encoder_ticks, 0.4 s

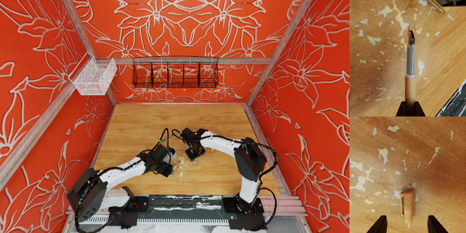R joints 45 109 77 -58 0 15, 245 -59 44, 1 1 -100, 51 -86 0, 48. L joints -43 72 35 -28 20 -17, 156 80 54, 6 -52 -85, -51 -75 42, 9. Camera -127 53 880, 64 1 -76, 1 -100 -1
2560,3283,2925,1387,2053,2215,48,1553,2871,2443,1728,2272,1849,9

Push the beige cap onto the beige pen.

2560,3304,2871,1459,2049,2215,47,1553,2871,2443,1728,2272,1848,0
